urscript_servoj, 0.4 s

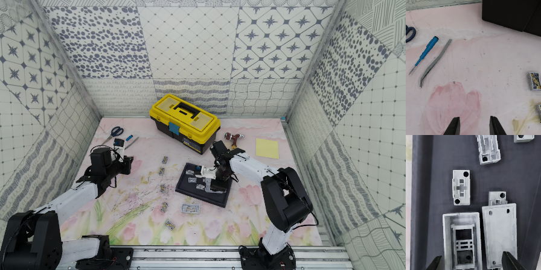R joints 27 99 65 -46 -11 -51, 283 -118 59, 4 25 -97, 98 -18 0, 54. L joints -1 73 34 4 6 6, 373 278 125, 80 -14 -59, -17 -99 0, 28. Camera -109 -63 886, 63 0 -77, 0 -100 0
servoj([0.4739, 1.7282, 1.1274, -0.8098, -0.1964, -0.8900]) # right
rq_move(97) # right
servoj([-0.0206, 1.2803, 0.6014, 0.0724, 0.1053, 0.0989]) # left
rq_move(172) # left

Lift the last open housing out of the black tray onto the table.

servoj([0.4894, 1.7419, 1.0629, -0.7426, -0.1968, -0.8760]) # right
rq_move(171) # left
